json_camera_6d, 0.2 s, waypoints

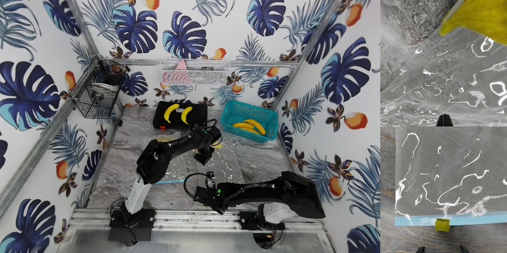R 102 351 797, -7 32 94, 99 -7 10, 30. L 85 190 873, 15 62 77, 64 -65 40, 0. Camera 878, 2 -63 -78
{"right": {"position": [0.102, 0.351, 0.797], "rotation": [-0.101, -0.943, 0.317, 0.993, -0.074, 0.096], "gripper": 0.030}, "left": {"position": [0.085, 0.190, 0.873], "rotation": [-0.749, -0.431, 0.503, 0.644, -0.651, 0.401], "gripper": 0.000}}

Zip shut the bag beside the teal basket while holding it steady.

{"right": {"position": [0.107, 0.350, 0.799], "rotation": [-0.104, -0.945, 0.310, 0.994, -0.086, 0.073], "gripper": 0.030}, "left": {"position": [0.080, 0.193, 0.873], "rotation": [-0.779, -0.391, 0.490, 0.612, -0.645, 0.458], "gripper": 0.000}}
